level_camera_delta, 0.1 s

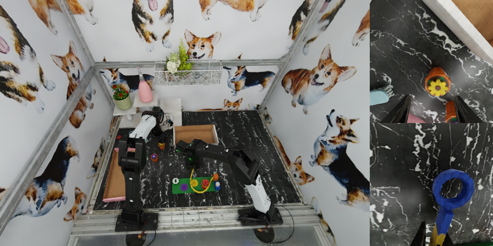R 55 875 394, 6 100 7, 100 -7 5, 15. L -157 809 553, 8 99 10, 70 2 -71, 55. Camera 895, 0 76 65, 100 0 0

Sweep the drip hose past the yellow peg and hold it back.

R531486538515544505499 L500503494497500500501
